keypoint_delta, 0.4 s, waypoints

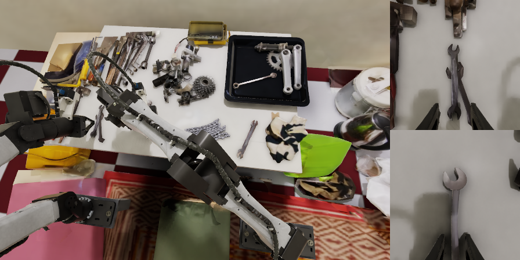R -208 603 256, -4 94 33, 99 0 14, 26. L -415 558 228, 7 87 48, 99 -1 -12, 39. Camera 618, -6 94 32, 100 6 0

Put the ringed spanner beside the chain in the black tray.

R500502499527499504476499496 L500500500496500500505500499
